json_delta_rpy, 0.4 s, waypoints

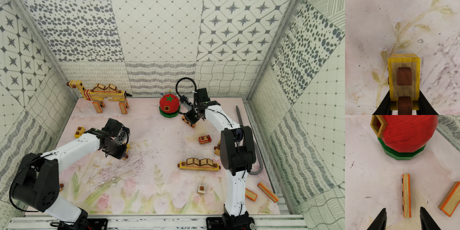R 511 -164 100, 47 31 -82, 69 -71 13, 45. L 313 191 53, 22 -10 -97, -41 -91 0, 31. Camera -107 -68 869, 63 0 -77, -1 -100 0

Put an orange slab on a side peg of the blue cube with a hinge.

{"right": {"position": {"x": 2.6, "y": -17.7, "z": -24.8}, "rotation": {"roll": 2.3, "pitch": 8.0, "yaw": 0.7}, "grip": 0.49}, "left": {"position": {"x": -3.2, "y": 1.4, "z": -1.1}, "rotation": {"roll": 0.8, "pitch": 1.4, "yaw": 0.4}, "grip": 0.00}}
